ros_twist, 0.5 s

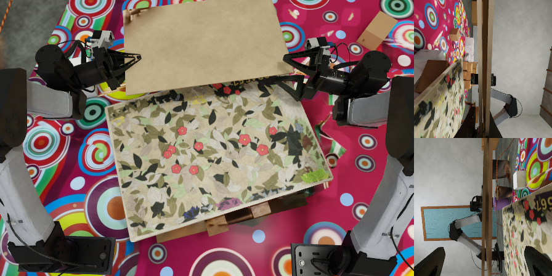R 433 -183 323, 24 97 -1, -2 0 -100, 92. L 458 175 318, 37 -93 -1, 4 0 100, 11. Camera 50 -21 938, 32 2 -95, 3 -100 -2

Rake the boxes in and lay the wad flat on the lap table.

right_twist: {linear: {x: 0.000, y: 0.000, z: 0.000}, angular: {x: 0.00, y: 0.00, z: 0.00}}
right_gripper: {position: 0.033}
left_twist: {linear: {x: -0.026, y: -0.025, z: 0.005}, angular: {x: -0.01, y: 0.00, z: -0.16}}
left_gripper: {position: 0.000}
